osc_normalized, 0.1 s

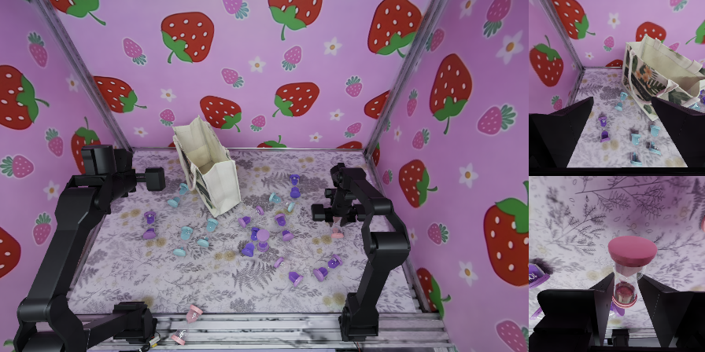R 317 -308 60, -11 -2 -99, -3 -100 2, 29. L 353 311 310, 80 2 -60, 2 -100 0, 86. Camera -116 -43 872, 63 -1 -78, -1 -100 0

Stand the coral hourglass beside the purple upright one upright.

[0.080, -0.026, 0.028, -0.050, -0.264, -0.018, 1.00, 0.000, 0.000, 0.000, 0.000, 0.000, 0.000, -1.00]
